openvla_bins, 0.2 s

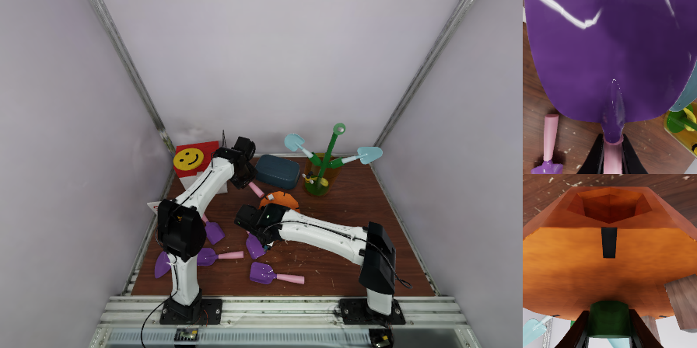R 64 143 707, 28 -12 95, -93 -27 24, 32. L -56 32 800, 17 34 93, 74 -67 11, 18. Camera 800, -1 -64 -77

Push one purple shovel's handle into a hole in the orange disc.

128 128 128 128 128 128 0 129 128 127 129 128 127 0
